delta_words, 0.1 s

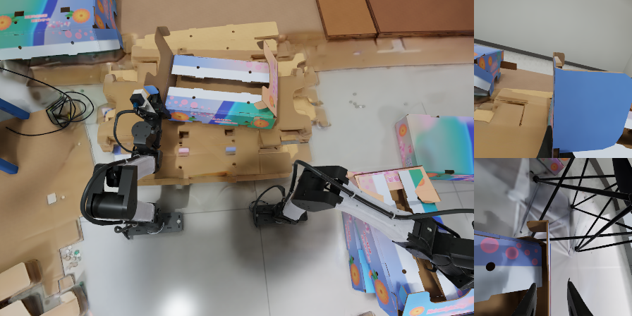R 610 726 -41, 77 49 -41, 8 -71 -70, 29. L -253 772 537, 3 -15 99, 97 -25 -6, 3. Camera 1017, 3 93 36, 100 -3 0

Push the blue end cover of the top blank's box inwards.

R right 5 down 11 away 1 tipaway 1 ccw 1 tipleft 1 open 1 L right 0 close 3
